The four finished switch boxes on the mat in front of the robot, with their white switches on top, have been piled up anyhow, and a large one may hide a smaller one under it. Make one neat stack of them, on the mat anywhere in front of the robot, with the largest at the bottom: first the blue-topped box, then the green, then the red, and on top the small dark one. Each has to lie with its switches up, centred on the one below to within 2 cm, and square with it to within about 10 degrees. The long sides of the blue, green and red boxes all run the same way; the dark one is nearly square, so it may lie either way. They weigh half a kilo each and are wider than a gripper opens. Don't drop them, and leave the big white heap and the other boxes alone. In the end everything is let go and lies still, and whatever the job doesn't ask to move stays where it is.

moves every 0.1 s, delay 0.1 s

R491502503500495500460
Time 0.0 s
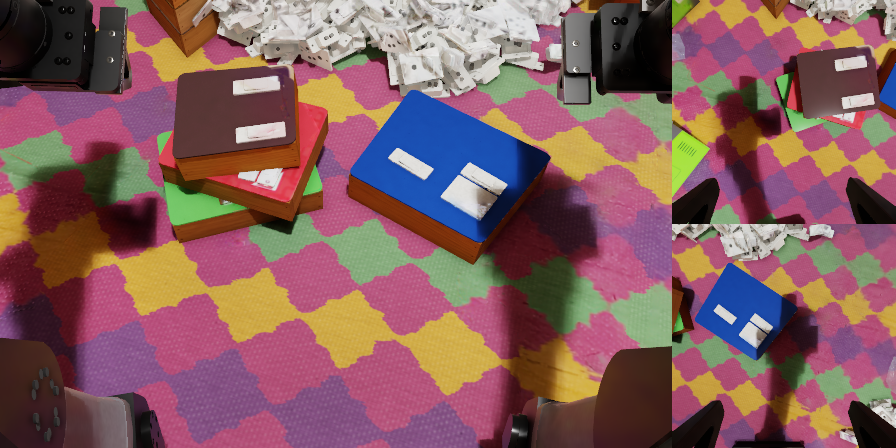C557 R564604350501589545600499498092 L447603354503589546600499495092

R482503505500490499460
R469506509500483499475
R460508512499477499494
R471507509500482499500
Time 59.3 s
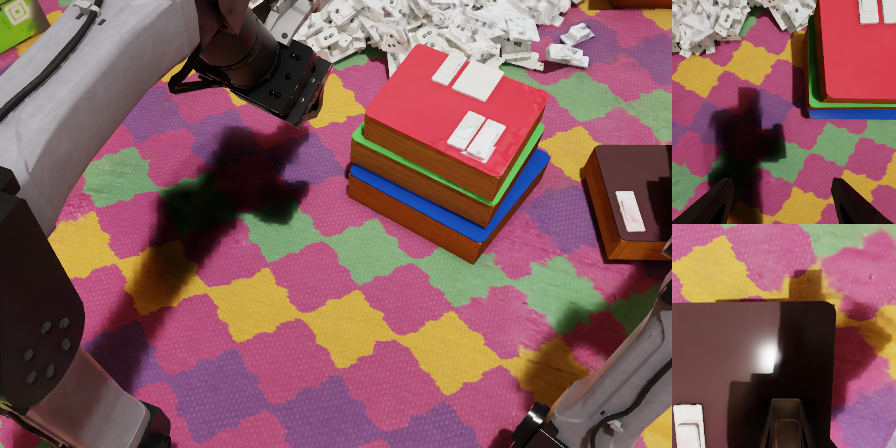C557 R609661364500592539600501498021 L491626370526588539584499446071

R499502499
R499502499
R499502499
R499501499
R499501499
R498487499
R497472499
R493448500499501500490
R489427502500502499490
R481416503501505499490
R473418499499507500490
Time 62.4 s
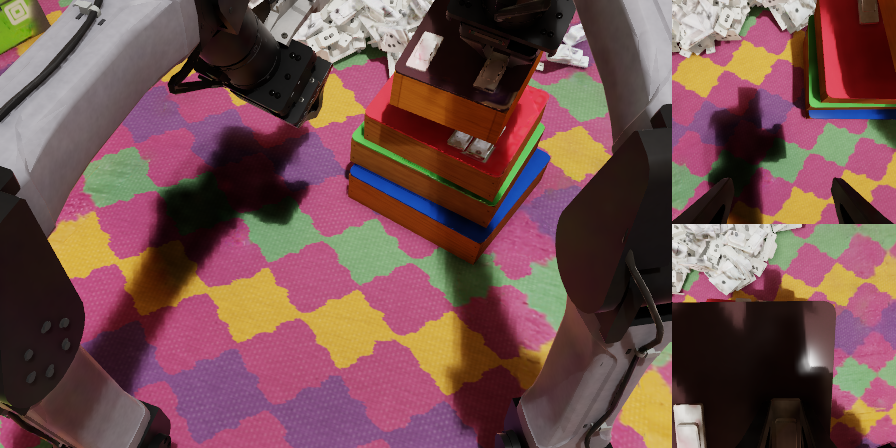C557 R545617374513594532589504454021 L491626370526588539584499446071

R508510507499507490490
R508512508498506490490
R507514508498506490490
R507515509498506490490
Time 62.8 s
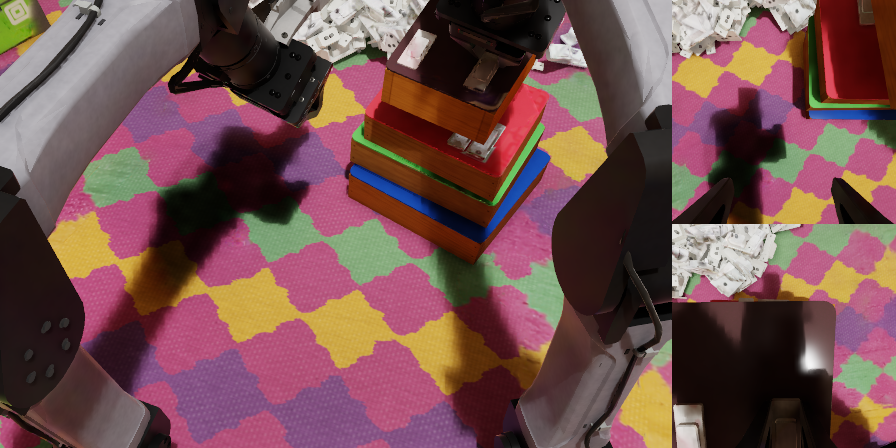C557 R543617374514594532587504451021 L491626370526588540584500446071

R509515509498505490490
R511514508498505490490
R513513508498504490490
R514512509498504490490
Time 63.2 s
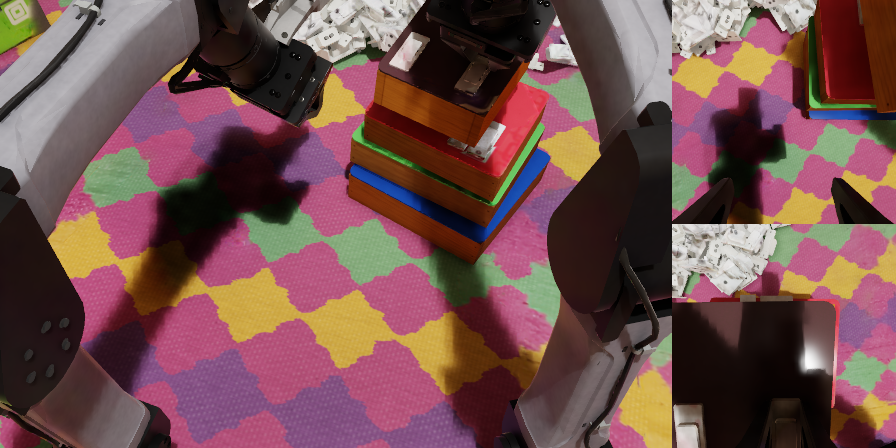C557 R541618374514594532586504449021 L491626370526588540584500446071

R514511509498503490490
R514511509498503490490
R513509508499502490490
R511503505500502492490
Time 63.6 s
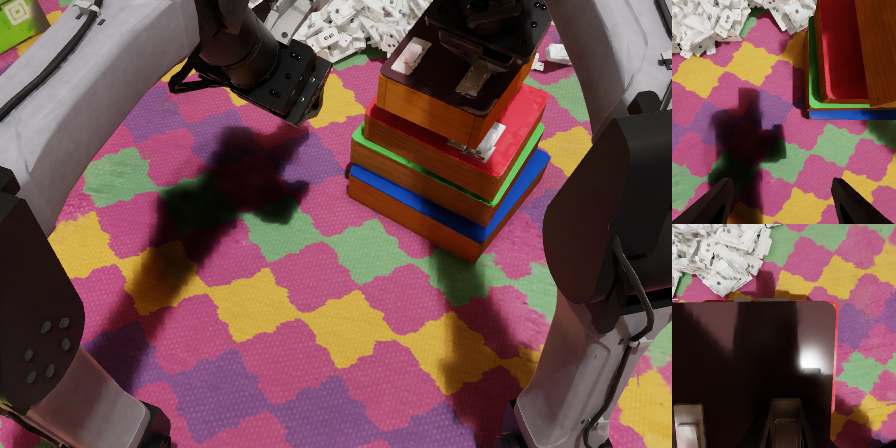C557 R542621376517594529585501448021 L491626370526588540584500446071

R509499502501501494490
R506498500501501496490
R503498500
hold
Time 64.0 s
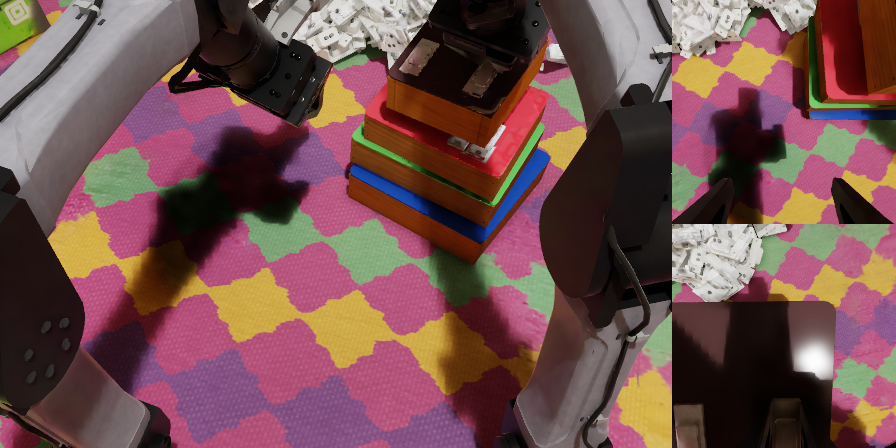C557 R544621377523593530584497446021 L491626370526588540584500446071

hold
hold
hold
R499506499
R499511499500500502490
